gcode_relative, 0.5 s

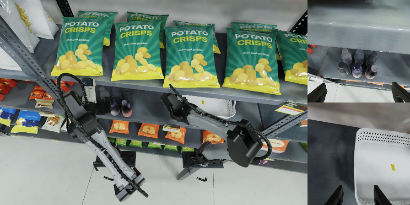R 294 -104 150, 78 -18 -60, -9 -98 19, 46. L 191 271 322, 84 -2 -55, -1 -100 2, 93. Camera -182 32 928, 50 0 -86, 1 -100 0

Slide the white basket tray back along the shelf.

T1 G91 G1 X-12.0 Y1.7 Z2.5 A-0.1 B-0.1 C0.0 S45.8
